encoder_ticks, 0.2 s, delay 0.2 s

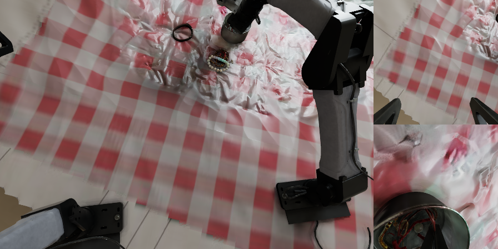R joints 13 147 133 -50 13 -34, 589 -208 32, 45 -13 -88, 60 -69 41, 2. L joints 11 77 100 -84 6 10, 277 351 309, 48 1 -88, 0 -100 -1, 92. Camera 48 73 547, 32 -9 -94, -11 -99 6
2201,3725,3560,1482,2199,1656,2,2178,2919,3184,1090,2114,2166,92

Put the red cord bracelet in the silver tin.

2201,3725,3560,1483,2196,1652,12,2178,2919,3184,1090,2114,2166,92
